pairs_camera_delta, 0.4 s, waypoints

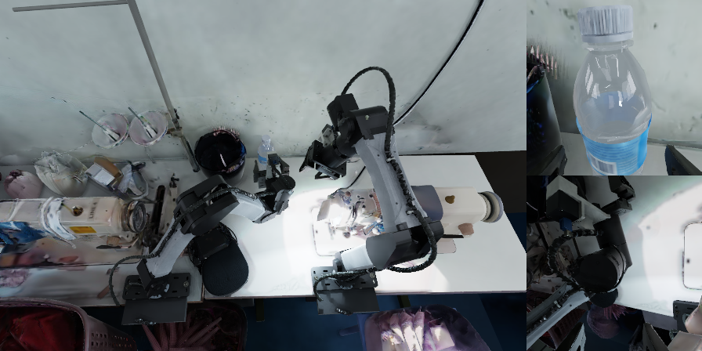R 127 -8 762, -44 42 80, 88 39 28, 48. L 17 -49 1003, -19 -78 60, 98 -14 12, 82. Camera 924, 0 -54 -84

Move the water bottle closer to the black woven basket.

R: position x=+0 y=+0 z=+0 rotation rx=-0.1 ry=+0.0 rz=+0.0 grip=+1 | L: position x=+1 y=+4 z=-46 rotation rx=-6.0 ry=+0.9 rz=-1.6 grip=+1
